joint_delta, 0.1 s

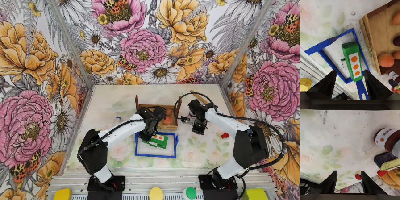R joints 19 92 67 -63 13 -45, 282 -246 86, 9 -20 -97, 89 -41 17, 57. L joints -49 95 79 -66 -8 -110, 232 74 129, 18 -1 -98, 87 -47 16, 63. Camera -126 71 889, 63 -1 -78, -1 -100 0

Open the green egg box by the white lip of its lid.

R617557591467550494499 L436444420568373579499
